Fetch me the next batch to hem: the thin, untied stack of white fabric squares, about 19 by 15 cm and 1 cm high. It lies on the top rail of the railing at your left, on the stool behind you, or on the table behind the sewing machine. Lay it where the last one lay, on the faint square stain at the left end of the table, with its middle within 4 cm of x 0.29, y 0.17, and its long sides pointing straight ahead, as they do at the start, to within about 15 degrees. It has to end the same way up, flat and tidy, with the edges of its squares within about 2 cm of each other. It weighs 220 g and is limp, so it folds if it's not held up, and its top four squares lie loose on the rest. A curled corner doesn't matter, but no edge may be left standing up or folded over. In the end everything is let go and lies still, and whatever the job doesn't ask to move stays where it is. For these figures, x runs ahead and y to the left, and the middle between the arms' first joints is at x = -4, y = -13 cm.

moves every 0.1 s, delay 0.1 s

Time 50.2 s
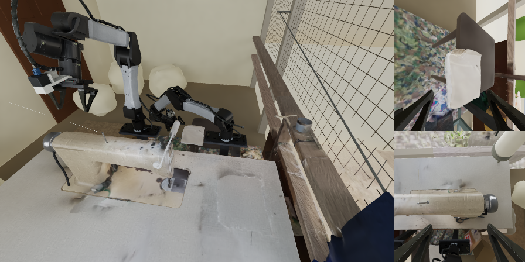C539 R399575370493589454401501517093 L468697507563569537576436491093

L508500497499500495500
L504502497
hold
L496498501
L495498502
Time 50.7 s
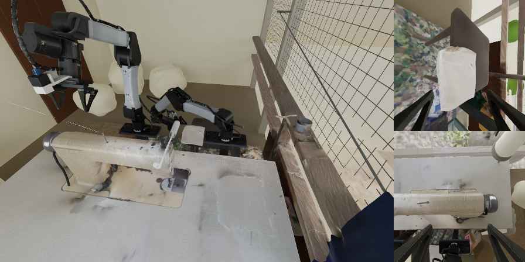C539 R399575370493589454401501517093 L472698506567565535571430492093

L496499501
L497499501
hold
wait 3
L502514503499500501495
L506529507499499501495
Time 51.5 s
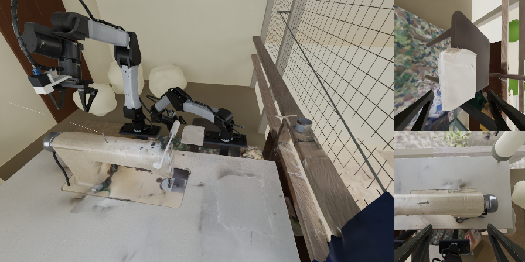C539 R399575370493589454401501517093 L471697506567565536572431491092

L508539508
L514548505
L514549503
L509534502
L507524502501498501492
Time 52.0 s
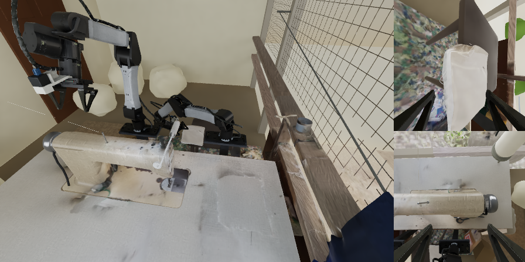C539 R399575370493589454401501517093 L475712507567566535572431492089

L508516503501498501492
L511512504502499501489
L512506506502499502493
L506498509503499503480
L497493512504499505483
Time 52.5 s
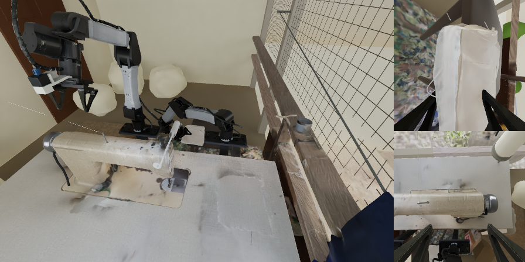C539 R399575370493589454401501517093 L482720504570563534569427494072

L490493513504500507473
L488494512504500508481
L489494511504500508470
L492496508503500508479
L494498507502501507472
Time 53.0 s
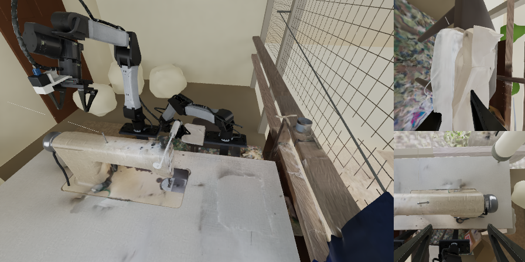C539 R399575370493589454401501517093 L483715506570562536568427494030

L495505505501502508482
L494510505501503509482
L491518505502504513490
L490519505502504514492
L490519505502504514492
